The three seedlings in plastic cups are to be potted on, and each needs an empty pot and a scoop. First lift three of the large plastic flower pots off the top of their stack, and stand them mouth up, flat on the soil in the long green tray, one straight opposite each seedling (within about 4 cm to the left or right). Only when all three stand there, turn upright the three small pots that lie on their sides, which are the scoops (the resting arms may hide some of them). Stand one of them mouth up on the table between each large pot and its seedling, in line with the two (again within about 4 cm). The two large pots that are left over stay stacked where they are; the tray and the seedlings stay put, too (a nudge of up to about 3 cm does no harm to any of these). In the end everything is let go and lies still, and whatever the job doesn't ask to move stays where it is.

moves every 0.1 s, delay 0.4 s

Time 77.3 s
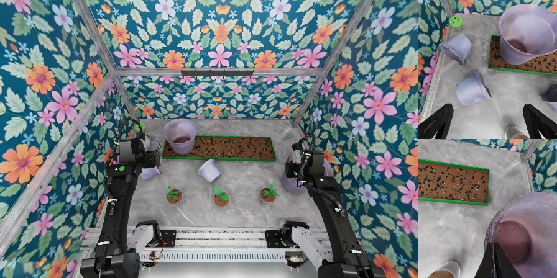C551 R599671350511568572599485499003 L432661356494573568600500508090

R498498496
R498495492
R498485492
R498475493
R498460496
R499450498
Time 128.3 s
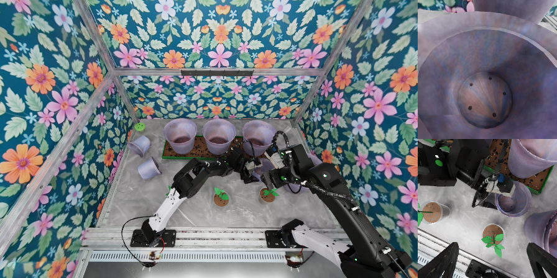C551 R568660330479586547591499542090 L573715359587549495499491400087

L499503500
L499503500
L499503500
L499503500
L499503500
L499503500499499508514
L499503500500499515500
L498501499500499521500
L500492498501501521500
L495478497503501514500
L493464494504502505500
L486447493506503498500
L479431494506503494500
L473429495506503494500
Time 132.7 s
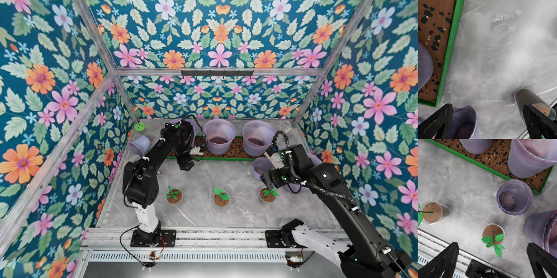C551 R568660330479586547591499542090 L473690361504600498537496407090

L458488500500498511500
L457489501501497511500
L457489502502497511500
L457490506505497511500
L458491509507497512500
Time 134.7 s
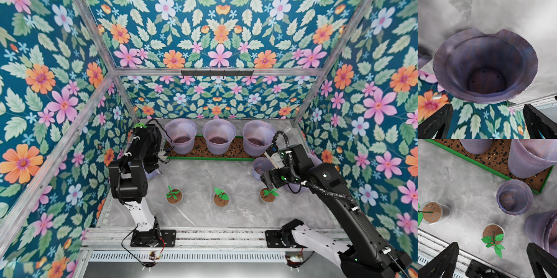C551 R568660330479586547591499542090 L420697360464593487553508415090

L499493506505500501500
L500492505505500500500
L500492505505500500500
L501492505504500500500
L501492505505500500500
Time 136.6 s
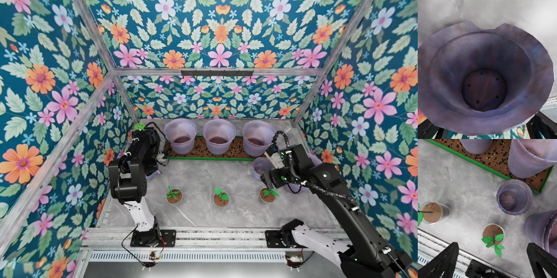C551 R568660330479586547591499542090 L417702357465592484554506416090

L498500507505500499500
L500501507505500500500
L501502507505500500500
L501501507505500500500
L502498506505500500500
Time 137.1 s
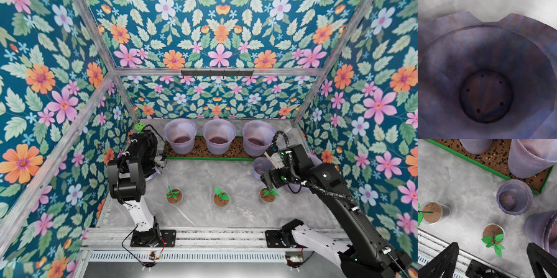C551 R568660330479586547591499542090 L415705356465592483555506416090

L502495507506500500500
L502495507506500500500
L502494507505500500500
L502494507505500500500
L502494507505500500500
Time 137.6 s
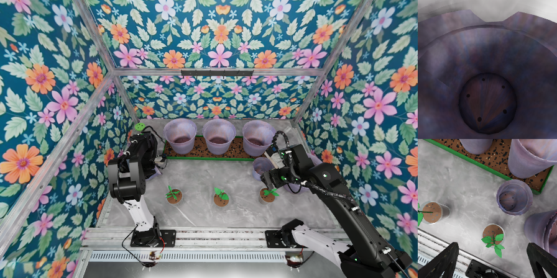C551 R568660330479586547591499542090 L414708356465592483555506416090

L502494507505500500500
L502494507505500500500
L502494507505500500500
L502494507505500500500
L502494507505500500500
L502494506505501500500
L502494505504501500500
L502494504503500499500
L502494503503500499500
L502494502
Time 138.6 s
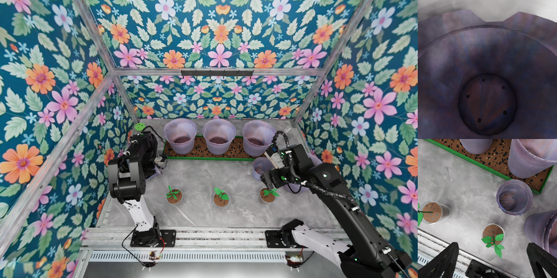C551 R568660330479586547591499542090 L414708357464592484555507416090

L502494502
L502494502
L502494502
L502494502
L502494502
L502494502
L501494501
L501495500
L501496499
L501496499
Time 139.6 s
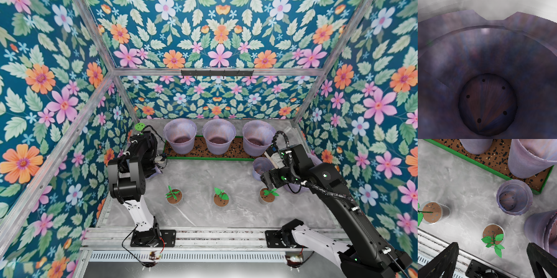C551 R568660330479586547591499542090 L414708358465593486555508417091

L501496499
L501497499
L501497499
L501497499
L501498499
L501498499
L501498499
L501498499
L500498499
L500498499
L500498499
L501498499
L501498499
hold
L500499499500500500495
L500499499500500500495
L500499499500500500495
L500500499499500500506
hold
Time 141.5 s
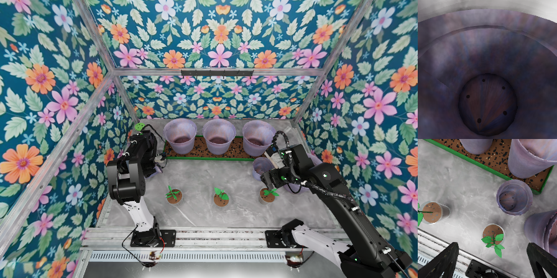C551 R568660330479586547591499542090 L414707358465593488555509417090

L500490500
L500480501
L499466504
L499457504
L499468501
L500482496
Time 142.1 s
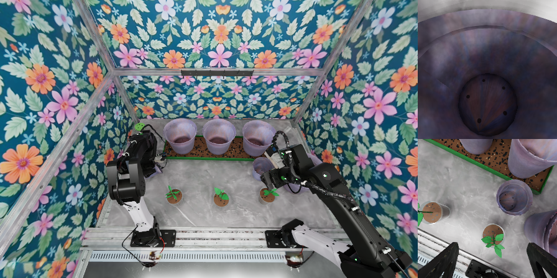C551 R568660330479586547591499542090 L414706358465593487555509417090

L500496492497500500500
L500500495
L499500498
hold
hold
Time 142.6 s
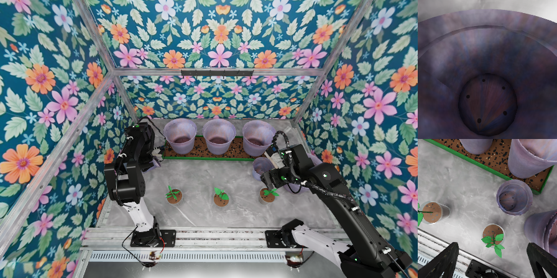C551 R568660330479586547591499542090 L414694360465593489555511417090

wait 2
L506496500504501495500
L513492502510502489500
L519492503514503483500
L522495506516503479500
L524502509514504477500
L527509512513505475500
L529511512512506474500
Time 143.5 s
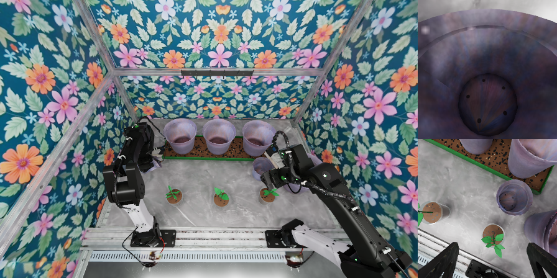C551 R568660330479586547591499542090 L416692359469595493554511417090

L530510512513507473500
L531508512514507473500
L532507513515507473500
L533506514515506473500
L533506515515506472500
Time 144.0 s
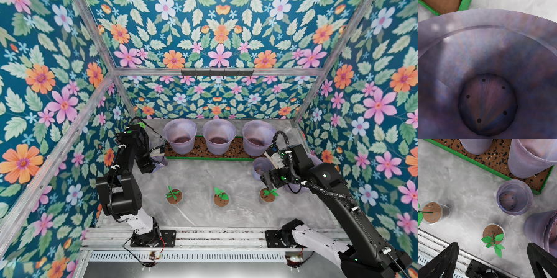C551 R568660330479586547591499542090 L425692358496600507554508416090

L534508515515506472500
L534509515514505471500
L534511514514504471500
L533513514513503470500
L535514513513502470500
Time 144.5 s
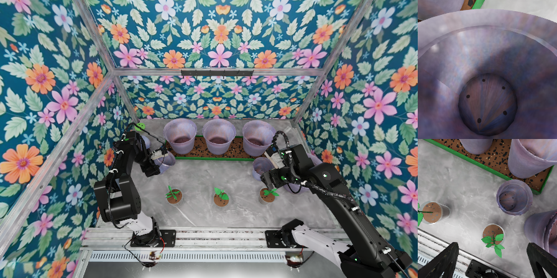C551 R568660330479586547591499542090 L435695359527595518551502414090

L537514513514502470500
L538515512515502471500
L538514511516502471500
L533515509517501475500
L529513508518500478500
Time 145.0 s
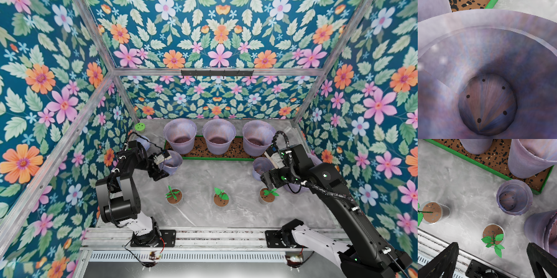C551 R568660330479586547591499542090 L447701359555579526548495413090

L521507510516500483500
L512505512513499488500
L506503513511499492500
L505507508508499494500
L505509504505500495500
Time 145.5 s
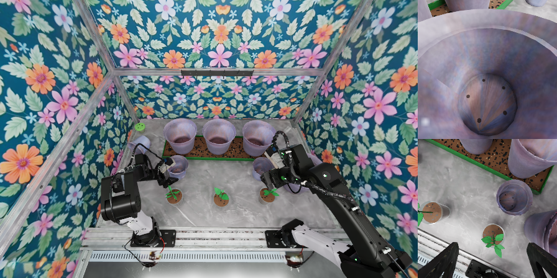C551 R568660330479586547591499542090 L457709357573558536548493413090

L505506504504501496500
L504505503503501496500
L504506502502501496500
L504510499500501496500
L504511499499501497500
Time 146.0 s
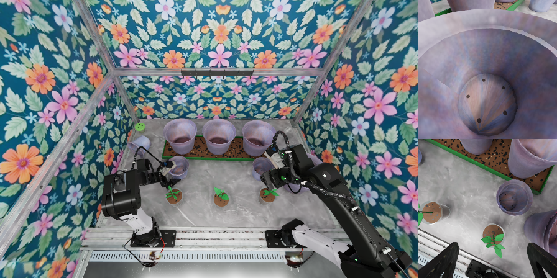C551 R568660330479586547591499542090 L458712358574552543551499414090

L503509499500501497500
L503506500500501497500
L504505499500501497500
L504504499500501497500
L504504499500501497500
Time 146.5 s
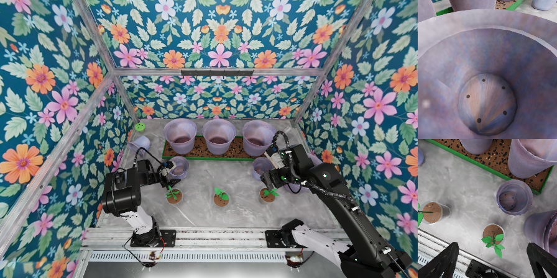C551 R568660330479586547591499542090 L458714359574551544552500414090

L504504499500502497500
L504504499500502497500
L504504499500502497500
L504504499499501497500
L504504499499501497500
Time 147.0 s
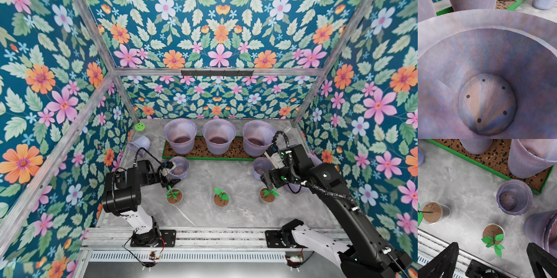C551 R568660330479586547591499542090 L458715359574551545552500414090

L504504499500501497500
L504504499500502497500
L504504499500502497500
L504504499500502497500
L504504499496501503514
L504504499492501509500
L502502499489501515500
L497498501489501519500
L486488497495500515500
L478480491499500510500
L472476485501500505500
L467473484502500503500
L468478488506502505500
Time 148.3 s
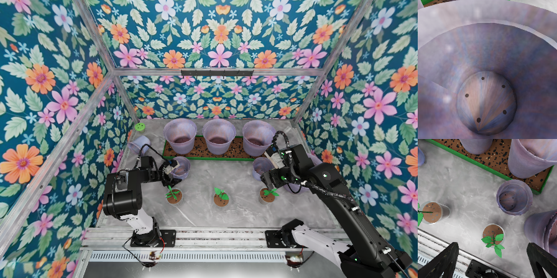C551 R568660330479586547591499542090 L460715359568563538550498413090

L474483491508504506500
L480487494509506506500
L488490498507505504500
L489493503507504504500
L489495506506503504500
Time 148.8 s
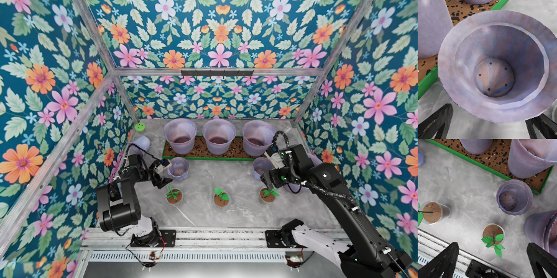C551 R568660330479586547591499542090 L448707355561568541552505415090

L487496508506501505500
L487497509506501505500
L487500508504500505500
L486500509504500505500
L485501510504500506500
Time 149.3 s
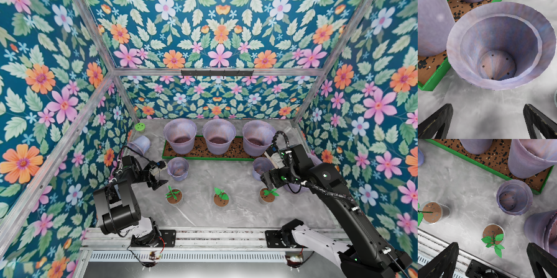C551 R568660330479586547591499542090 L443705354559569543548513413090

L486501509504500505500
L488502508503500504500
L491501507502499503500
L492501506
L493501506
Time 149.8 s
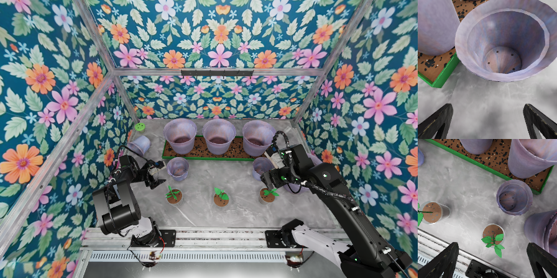C551 R568660330479586547591499542090 L440705355556569545547519414090

L494500505
L494500505
L494500505
L494500505
L494500505
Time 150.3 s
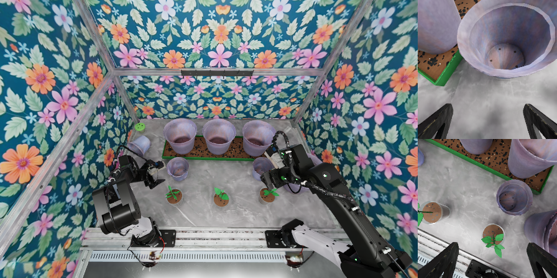C551 R568660330479586547591499542090 L439705355555570546546521414090

L494500505
L495500505
L496501504
L498501502
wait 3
L488501509506499503460
L476501517512499506460
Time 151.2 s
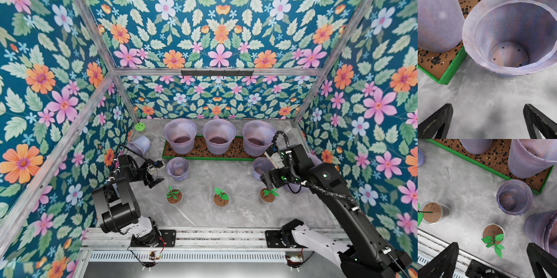C551 R568660330479586547591499542090 L438705357554570547547522414090

L466501524518498509474
L463499527521499510495
L462497529523500512500
L463496528524500512500
L463494528524500514500
L463492527525500515500
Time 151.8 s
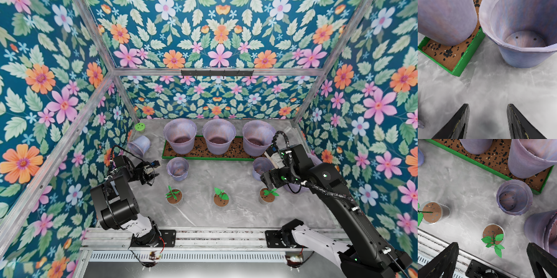C551 R568660330479586547591499542090 L430707361548569555548532418048

L463493524522499517500
L462494521520497518500
L464491520519496520500
L465489520519495521500
L468483521519494522500
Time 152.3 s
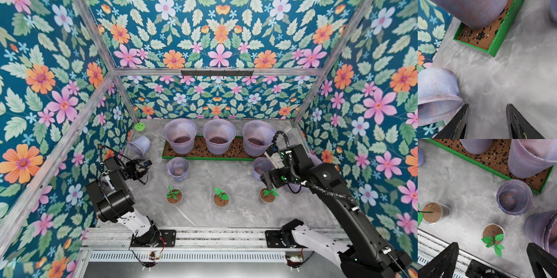C551 R568660330479586547591499542090 L413708370533559573543560432047

L470479521518494523500
L473473521518493524500
L476470522518493524500
L479471520516493522500
L481473517515493521500
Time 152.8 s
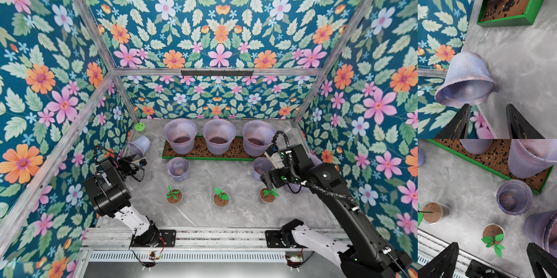C551 R568660330479586547591499542090 L400705378516547587529582450047

L488482515511494515500
L495489514508496510500
L499496513505497507500
L501497512504497505500
L501496510504498504500
